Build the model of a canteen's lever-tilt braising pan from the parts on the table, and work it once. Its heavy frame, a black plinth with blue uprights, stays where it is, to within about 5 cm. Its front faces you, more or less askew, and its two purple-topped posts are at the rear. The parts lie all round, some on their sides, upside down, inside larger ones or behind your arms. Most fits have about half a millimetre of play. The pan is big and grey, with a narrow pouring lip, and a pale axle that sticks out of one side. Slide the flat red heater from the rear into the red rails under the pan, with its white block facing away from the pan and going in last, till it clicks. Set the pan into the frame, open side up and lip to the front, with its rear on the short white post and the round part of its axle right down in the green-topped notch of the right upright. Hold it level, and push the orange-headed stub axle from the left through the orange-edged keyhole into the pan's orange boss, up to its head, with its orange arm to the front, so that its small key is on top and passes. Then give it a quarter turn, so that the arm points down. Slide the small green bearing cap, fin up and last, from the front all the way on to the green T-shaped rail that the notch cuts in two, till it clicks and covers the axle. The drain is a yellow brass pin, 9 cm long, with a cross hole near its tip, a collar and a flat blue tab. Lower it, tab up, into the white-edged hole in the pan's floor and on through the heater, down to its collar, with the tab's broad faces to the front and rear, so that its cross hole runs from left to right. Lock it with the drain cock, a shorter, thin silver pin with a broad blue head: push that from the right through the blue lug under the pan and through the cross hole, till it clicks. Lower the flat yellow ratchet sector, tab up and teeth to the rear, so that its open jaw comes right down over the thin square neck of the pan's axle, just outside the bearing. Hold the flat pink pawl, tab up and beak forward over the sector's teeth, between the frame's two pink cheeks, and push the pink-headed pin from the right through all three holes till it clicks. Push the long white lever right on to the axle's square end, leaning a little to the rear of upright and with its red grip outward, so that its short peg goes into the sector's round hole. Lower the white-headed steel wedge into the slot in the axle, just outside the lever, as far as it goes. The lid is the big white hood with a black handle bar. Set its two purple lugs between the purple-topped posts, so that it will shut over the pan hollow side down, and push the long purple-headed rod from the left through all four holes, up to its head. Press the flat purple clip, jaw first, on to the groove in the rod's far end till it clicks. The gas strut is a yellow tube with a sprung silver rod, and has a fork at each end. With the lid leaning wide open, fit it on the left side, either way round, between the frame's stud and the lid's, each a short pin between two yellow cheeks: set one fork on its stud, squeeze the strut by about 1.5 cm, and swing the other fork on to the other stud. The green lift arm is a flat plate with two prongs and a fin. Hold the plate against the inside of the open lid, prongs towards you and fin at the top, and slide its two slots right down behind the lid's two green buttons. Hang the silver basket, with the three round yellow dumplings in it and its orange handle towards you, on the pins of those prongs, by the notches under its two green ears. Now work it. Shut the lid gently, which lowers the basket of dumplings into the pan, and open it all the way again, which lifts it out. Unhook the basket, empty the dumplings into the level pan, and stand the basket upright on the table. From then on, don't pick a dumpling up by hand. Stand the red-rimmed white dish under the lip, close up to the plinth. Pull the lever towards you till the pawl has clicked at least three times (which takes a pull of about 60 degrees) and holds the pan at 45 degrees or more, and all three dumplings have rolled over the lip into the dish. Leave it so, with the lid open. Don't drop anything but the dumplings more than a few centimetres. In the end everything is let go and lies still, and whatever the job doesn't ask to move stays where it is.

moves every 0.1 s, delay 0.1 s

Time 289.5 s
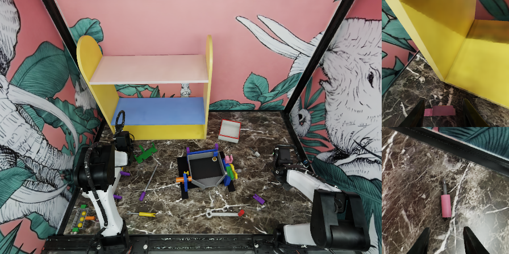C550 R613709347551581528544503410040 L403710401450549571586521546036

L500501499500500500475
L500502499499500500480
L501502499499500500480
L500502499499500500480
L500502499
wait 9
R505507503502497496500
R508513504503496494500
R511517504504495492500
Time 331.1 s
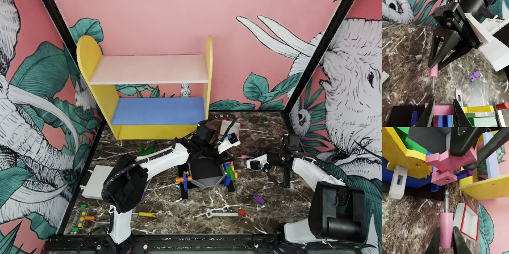C550 R562687363425553541488429570015 L546677356585553507514490401022

R498500502 L500498500
R500500503 L500498500
R500501502 L500498500
L500498500
hold
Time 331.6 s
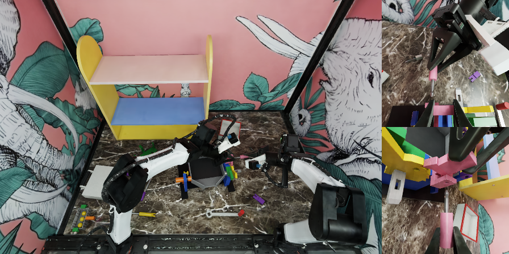C550 R561687363426553541489429570015 L546677356585553507514490401022

hold
hold
hold
hold
hold
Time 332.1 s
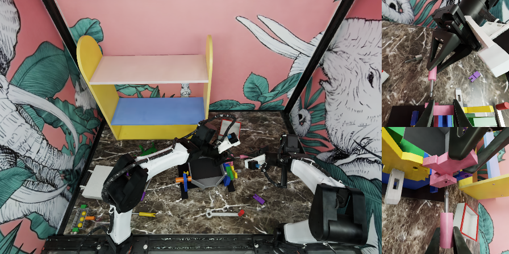C550 R561687363426553542489429570015 L546677356585553507514490401022

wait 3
R497500499500499501490
R494500497500499502490
R494499497
R496498498
R498497501
R499498501
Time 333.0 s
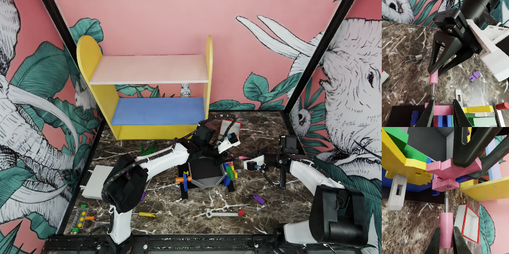C550 R560687362426553541489429570015 L546677356585553507514490401022

hold
hold
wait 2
R498499499499499502490
R497499498
R494499498
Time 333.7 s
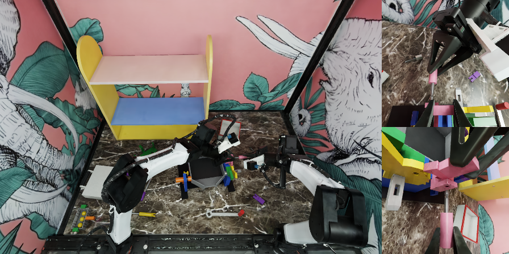C550 R560687363426552542489429570015 L546677356585553507514490401022

R492499498
R492499498
R494499499
R495500499
R497501500
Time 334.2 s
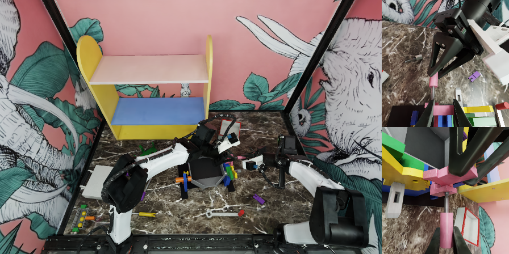C550 R558686362425551541490430570015 L546677356585553507514490401022

R498501501
R498501501
R498501501
hold
R502501501
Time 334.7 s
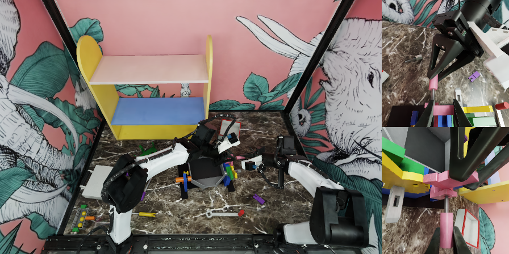C550 R557686362424551540490429570015 L546677356585553507514490401022

R502501501
R502501501
R502501501
R502501501
hold
R499501501
R497501500
R496501500
R494501500
R494501500
R496501501
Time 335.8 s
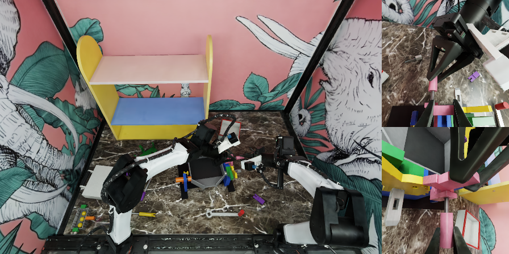C550 R556686362424551540491430570015 L546677356585552507514490401022

R497501501
R497501501
R497501501
R497501501
R497501501
R498501501
R498501500
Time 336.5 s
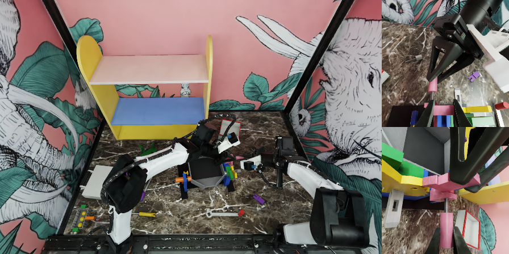C550 R556686362424551541491430570015 L546676356585553507514490402022

hold
R498501500
R498501500
R498501500
R498501500 L500500500500500500514
R498501500 L500500500500500500510
R498501500 L500500500500500500508
R498501500 L503496499
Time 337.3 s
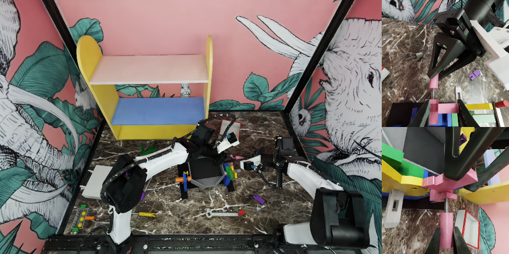C550 R556686362424551541491430570015 L545678357584554507515489402032

R499501500 L505495498502501498500
R498501500 L505495498502501498500
R498501500 L505495498502501498500
R498501500 L503495500
R498501500 L503496500
R498501500 L502496499
R498501500 L502497499
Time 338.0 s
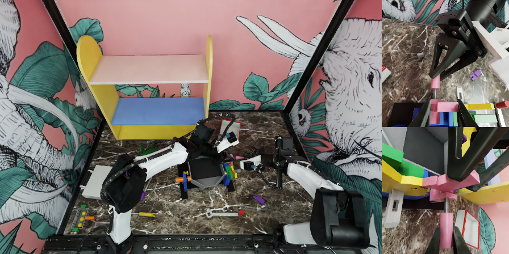C550 R556686362424551541491430570015 L545677357584554508516490402031

R499501500 L501498498
R498501500 L501500498
R498501500 L501501498
R498501500
R498501500
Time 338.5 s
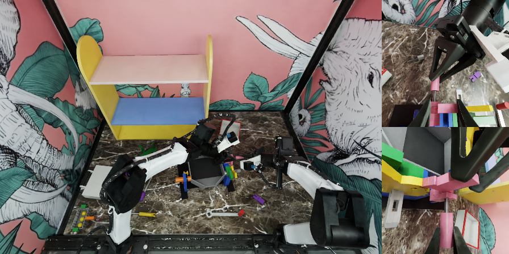C550 R556686362424551541491430570015 L545676357585553508515491402031

R499501500 L499502500
R498501500
hold
R499501500 L499502500
hold
R493500498500499500490
R488499497500498501490
R485499495
R485499496500497502490 L499502500
R492499495499499502490
R494498494498498503490
R492498493498498503490
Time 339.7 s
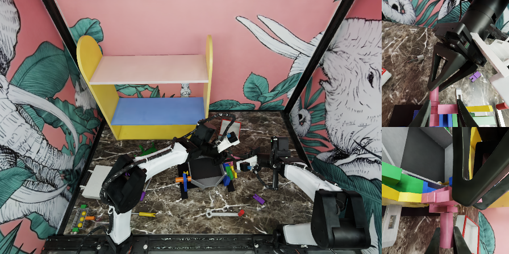C550 R552686361424550540489429569015 L545676357585553508515491402031

R489497492498497503490
R488497491498496503490
R488497492499495503490
R488497492499495504490
R488497492499495504490
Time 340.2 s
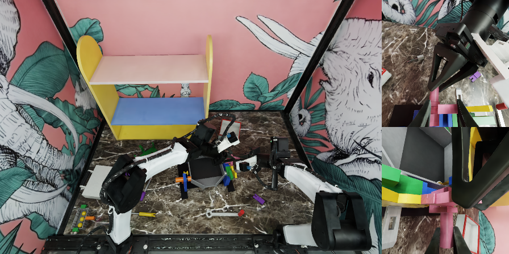C550 R552686361424551541490429570015 L545676357585553508515491402031

R488497492499495504490
R488497492499495504490
R488497492498495504490
R488497492498494504490
R488497492498494504490
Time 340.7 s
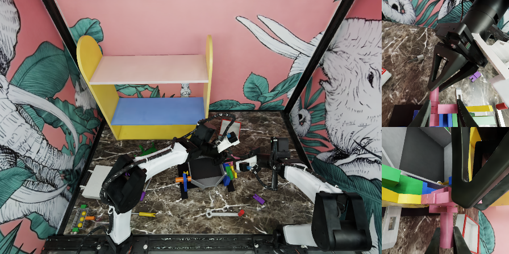C550 R552686361424551542490429570015 L545676357585553508515491402031

R488497492498494504490
R488497492498494504490
R488497492498494504490
R488497492498494504490
R488497492498494504490
R495499496499498502490 L494499498499501501500
R501501501500501500490 L488496496
R500501500500500500514 L478491497498500501500
R500501500500500500510 L469484501499498501500
R500501500500500500508 L463481510500495501500
R502502500 L460482515501492502500
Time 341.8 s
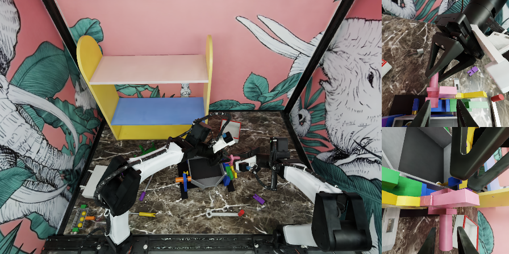C550 R551686361424550542490428569025 L539675356583555508517488402031

R502502499 L460487517501491503500
R506501494497500501500 L458492516500490504500
R509500489496499500500 L457494516500489505500
R511498484495498500500 L455494516500488505500
R509496485497498501500 L467495512500491504500
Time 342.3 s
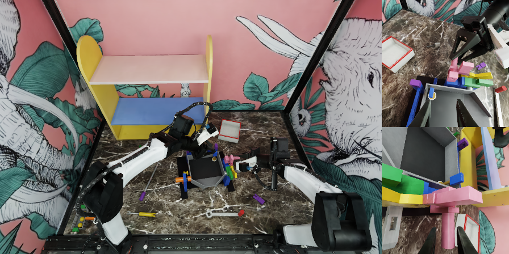C550 R553687360425552541490429570024 L521669363579557520532488406031

R507491486497497501500 L467495510500491504500
R507491485495498501500 L464497509500490504500
R508489484493498501500 L456497510500488505500
R506491485494498501500 L464496509500490504500
R500488485493497499500 L465494508501490504500
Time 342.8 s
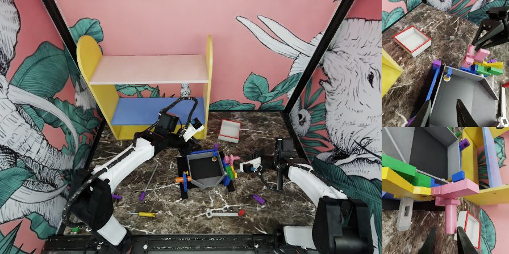C550 R555685357426554540489431572024 L508667367574560529544489411031

R494482487494496497500 L463497506500489504500
R492476488495495495500 L456498505499487505500
R494480490496496495500 L464498505499489504500
R494484487495496495529 L464497503499489504500
R493485485494496494529 L462499501498489504500
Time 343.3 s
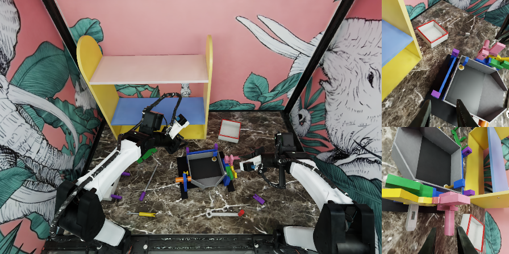C550 R553680354427560533484438577037 L493664369567562540557491418031

R491481485495495493515 L454501500498487505500
R493483488497496494500 L464499500498489504500
R493484485496496494500 L465500497498489504500
R492486482495496493500 L463501495498488504500
R488483480494495492500 L454503493497486505500
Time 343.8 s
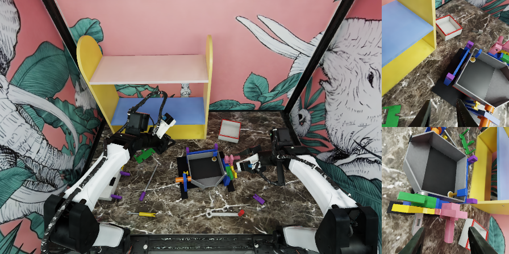C550 R549676350430567525474444579052 L478663368559566548568492428031

R492485484496497494500 L463501495498488504500
R489491482493498494500 L465501493498489504500
R486496480491499493500 L464504490497488504500
R480497477490498493500 L456505488496485505500
R486497484492500494500 L465503490497488504500
